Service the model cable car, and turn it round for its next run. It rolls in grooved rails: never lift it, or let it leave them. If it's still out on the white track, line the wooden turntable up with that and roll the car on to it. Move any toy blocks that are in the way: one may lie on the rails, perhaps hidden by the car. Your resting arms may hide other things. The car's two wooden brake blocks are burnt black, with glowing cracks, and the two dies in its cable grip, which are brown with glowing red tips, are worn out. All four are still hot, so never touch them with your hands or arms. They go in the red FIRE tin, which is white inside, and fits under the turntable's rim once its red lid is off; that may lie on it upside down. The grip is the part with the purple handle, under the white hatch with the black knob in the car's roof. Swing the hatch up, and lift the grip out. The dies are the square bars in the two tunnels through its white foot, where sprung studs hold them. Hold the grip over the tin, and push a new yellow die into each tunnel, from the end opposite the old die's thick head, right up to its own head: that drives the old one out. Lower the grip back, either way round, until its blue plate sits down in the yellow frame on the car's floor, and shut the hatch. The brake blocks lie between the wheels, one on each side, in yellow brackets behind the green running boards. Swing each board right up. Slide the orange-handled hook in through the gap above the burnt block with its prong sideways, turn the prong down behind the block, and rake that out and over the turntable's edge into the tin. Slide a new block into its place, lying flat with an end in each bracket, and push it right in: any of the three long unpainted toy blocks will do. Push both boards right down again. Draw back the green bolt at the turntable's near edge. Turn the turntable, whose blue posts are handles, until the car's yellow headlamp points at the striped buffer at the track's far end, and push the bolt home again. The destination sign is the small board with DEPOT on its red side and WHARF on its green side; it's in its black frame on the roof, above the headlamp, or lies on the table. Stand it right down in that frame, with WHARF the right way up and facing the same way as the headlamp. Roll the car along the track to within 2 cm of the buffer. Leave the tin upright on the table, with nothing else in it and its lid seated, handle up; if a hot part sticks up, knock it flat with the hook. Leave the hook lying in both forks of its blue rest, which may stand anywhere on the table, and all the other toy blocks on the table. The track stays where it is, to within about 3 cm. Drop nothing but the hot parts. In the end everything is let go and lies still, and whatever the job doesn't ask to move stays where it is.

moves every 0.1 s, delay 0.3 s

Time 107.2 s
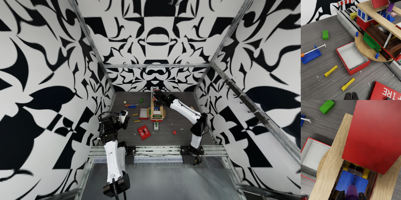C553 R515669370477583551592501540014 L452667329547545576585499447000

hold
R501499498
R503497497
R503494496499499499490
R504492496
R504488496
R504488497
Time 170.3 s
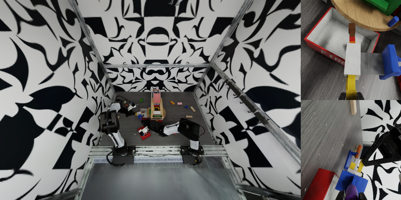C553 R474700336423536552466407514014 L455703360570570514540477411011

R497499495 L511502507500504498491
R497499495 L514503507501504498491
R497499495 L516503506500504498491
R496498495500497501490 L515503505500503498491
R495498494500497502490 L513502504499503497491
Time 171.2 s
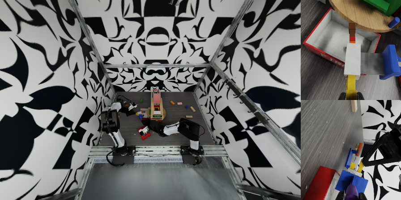C553 R475700337424537554466407514014 L456704361570570512538477411011

R494496494500496502490 L512501503499503497491
R494497494500496502490 L511501503499503497491
R494497494500496502490 L512501503499503497491
R494496494500496502490 L512501503499503497491
R494496494500496502490 L511501503499503497491
R494497494500496502490 L511501503499502497491
R494496494500496502490 L512501503499503497491
R494496494500496502490 L507502505499503497491
R494496494500496502490 L503502507499504497491
R494496494500496502490 L508502507499504497491
R494497494500496502490 L513502508500504498491
R494497494501496502490 L516503507501504498491
R494496494501496502490 L519503507501504498491
R494495494501496502490 L517502506501503497491
R493495493501496502490 L516502505500503496491
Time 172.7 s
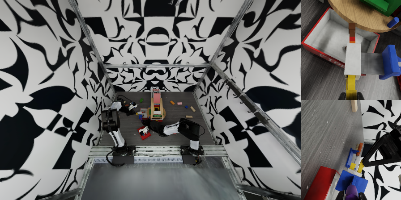C553 R475700337424537554466407515014 L457704361570571510537475410011

R493495493501496502490 L515502504500503496491
R493495493501496502490 L515502504499503496491
R493495493501496502490 L515502504499503496491
R493495493501496502490 L515502504499503496491
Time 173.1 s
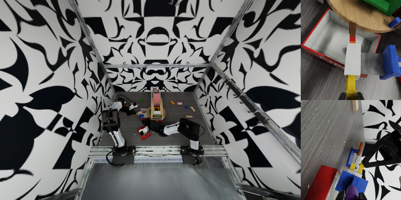C553 R475701337424537554465407516014 L457704361570571510536477410011

R493494493501496502490 L515502504500503496491
R493495493501496502490 L515502505500503496491
R493494493501496502490 L515502505500503496491
R493494493501496502490 L515502504499503496491
R493494493501496502490 L515501504499503496491
R493494493501496502490 L515502504499503496491
R493494493501496502490 L514501505500503496491
R493494493501496502490 L509502506500503496491
R493494493501496502490 L504503507499503496490
R493494493501496502490 L509503507499504496491
R493494493501496502490 L515503508500504496491
R493494493501496502490 L518504507501504497490
R493494494501496502490 L521504506500504497491
R493493494501496503490 L519503506500503496491
R492492494501496503490 L518503505499502496490
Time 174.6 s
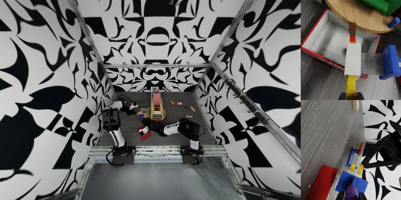C553 R475701337425538554465408516014 L458704362570571508535476409011

R492492494501496503490 L518502505499502495490
R492492494501496503490 L518503504499502495490
R492492494501496503490 L518502504498502495490
R492492494501496503490 L517502504498502495490
R492492494501496503490 L517502504499502495490
R492492494501496503490 L517502504499502495490
R492492494501496503490 L517502504499502495490
R492492494501496503490 L517502504499502495490
R492492494501496503490 L517502504498502495490
R492492494501496503490 L517502504498502495490
R492492494501496503490 L517502504498502495490
R492492494501496503490 L511503505499503495490
R492492494501496503490 L504503507499503495490
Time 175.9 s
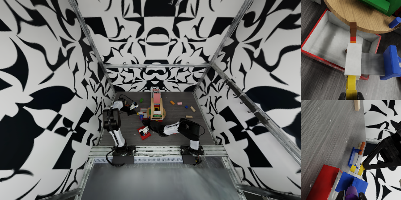C553 R475701337425538554464408516014 L459705362569572507534477409011

R492492494501496503490 L510503508500504495490
R492491494501496504490 L516504508500504496490
R492491494502496504490 L520504507501503496490
R492491495502496503490 L524504507501504496490
R493492495502496503490 L523504507501504496490
R493491495502496503490 L523504507501504496490
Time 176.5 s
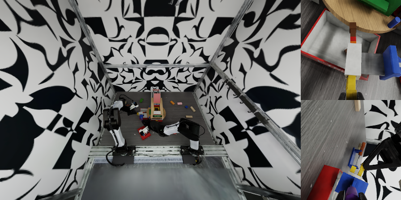C553 R475702337425539553464408516014 L459705362570571505533475409011

R493491495502497504490 L523504507501504495490
R493491495502497504490 L523503507501504495490
R493490496502497504490 L523503507501504495490
R493490496502497504490 L523503507501504495490
R493490496502497504490 L523503508501504495490
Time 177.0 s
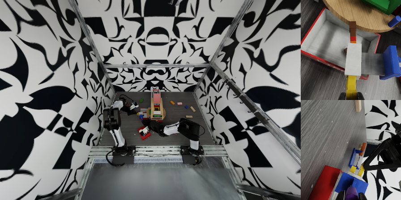C553 R475702337425539553464408517014 L459705362569572505533475409011

R493490496502497504490 L523503508501504495490
R493490496502497504490 L523503508501504494490
R493490496502497504490 L523503508501503494490
R493490496502497504490 L523502508502503494490
R493490496502497504490 L523502508501503494490
R493490496502497504490 L523502508502504494490
R493490496502497504490 L500500500500500500490
R493490496502497504490
R493490496502497504490
R493490496503497504490 L502500501
R493490497503497504490 L502500501
R493490497503497504490 L502500502
R493490497502497504490 L502501502
R493490497502497504490 L502501502
R493491495502495503490 L498499500501499499490
R492492493502493502490 L494497499501497498490
R492491494502492502490 L491494497502495498490
R493491496502492501490 L489492497503494497490
R495490499502493501490 L489491498504494497490
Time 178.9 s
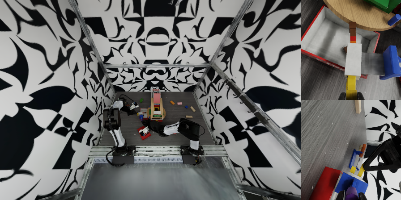C553 R475702336424539551464408516014 L458705361568573505533475409011

R497490503501495501490 L489491500504495497490
R499491506 L492492503504496497490
R501491509 L494492505504497497490
R503494510 L496494507505498497490
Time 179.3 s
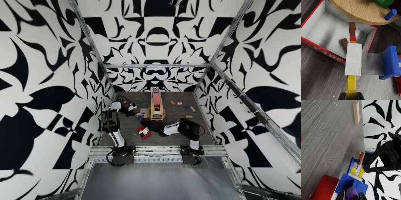C553 R473701333419538545463408513014 L455704358568573508538473411011

R505495511500503500490 L497495508505499497490
R506496513500505499490 L498496509505499498490
R506496513500505499490 L498497509505499498490
R507497513500505499490 L497497509505499498490
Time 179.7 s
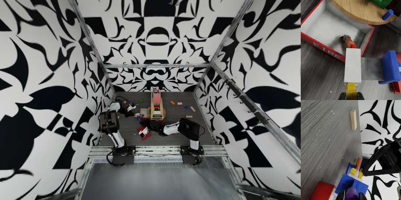C553 R471700332416537541464407511014 L454703356569572508540472413011

R509500513500506498490 L495499509505499500490
R508501512500506498490 L496500507505500501490
R507502511500506498490 L496500506504500501490
R506502510500506499490 L496501506504500502491
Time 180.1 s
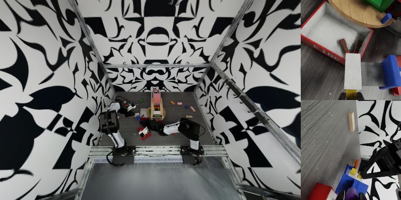C553 R471698332415536539465407510014 L454702357570570509540472413011

R506503509500506499490 L495501505503500502491
R505503507499505499490 L495501504503500502491
R505503506499504499490 L495502504502500502490
R504503504499504499490 L495502503
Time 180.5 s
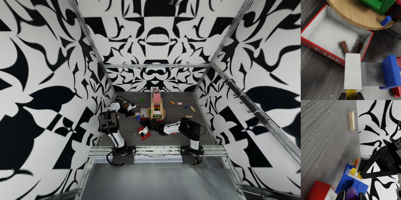C553 R471698332416537540464407509014 L455702357571569510540472412011

R504503504499503499490 L495502503
R504503503499503499490 L495502502
R504503503499503499490 L495502502
R503503503499503499490 L496502502
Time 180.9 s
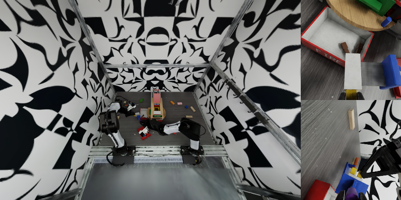C553 R471698333416537540464407509014 L455702358571569511539473412011

R503504503 L496502502
R503504502 L496502501
R503504502 L496502501
R503504502 L496502501
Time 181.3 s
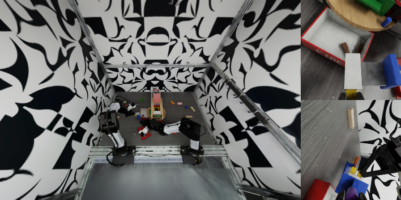C553 R471698333417537541464407510014 L455702358572569511539474412011

R502504501 L496502501
R502505501 L496502501
R502504501 L496502501
R502504501 L497502501
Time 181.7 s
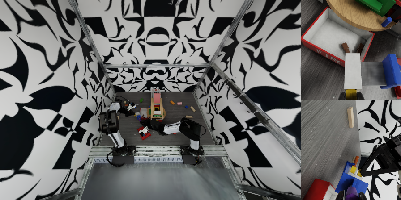C553 R471698333417537542465407511014 L455702358572569511539474412011

R502504500 L497502500
R500503498
R498502495501497500490 L502500499
R497501494501496500490 L503500499
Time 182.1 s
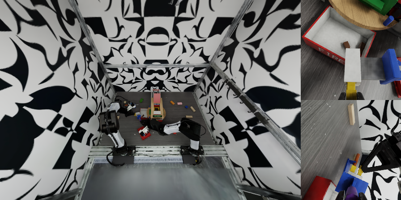C553 R472698335418537544464407512015 L454702358571570512540475412011

R497500495501496500490 L503500500
R497501495501496500490 L503500500
R498501495501496500490 L503500500
R498501495500497501490 L503500499
R498500496 L503500499
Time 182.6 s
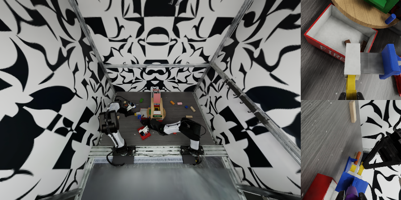C553 R473698335419538545464408513015 L453702358570570512540475412011

R498500497 L503499499
R498499497 L502499500
R498499498 L502499500
R496498495500497501490 L504500502500501498490
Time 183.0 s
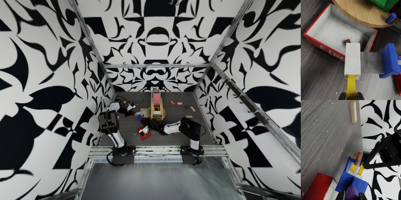C553 R473699335419538545463408512014 L453702358570571512540476412011

R494497492500496501490 L507501504501502498490
R494497491500496502490 L509501504
R493497490500495502490 L510502504
R492496489500495502490 L511502504501501497490
R492495489500495502490 L511501505501500497490
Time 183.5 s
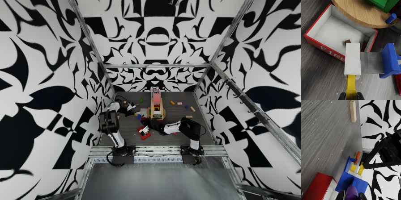C553 R473699335419538545464408512014 L453702359569571512540476412011

R491495489500495502490 L512501505501500497490
R491495489500495502490 L512502505501501496490
R491495489500495502490 L512502504501501496490
R492495489500495502490 L511502503501501496490
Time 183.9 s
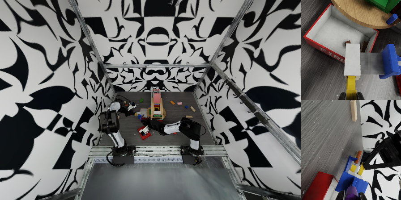C553 R473699336419538545463408512014 L454702359569572512540476411011

R492495490500495502490 L510502503501501496490
R492496490500495502490 L509502502500501496490
R493496491500496502490 L508501502500500496490
R493496492500496502490 L508501502500500496490
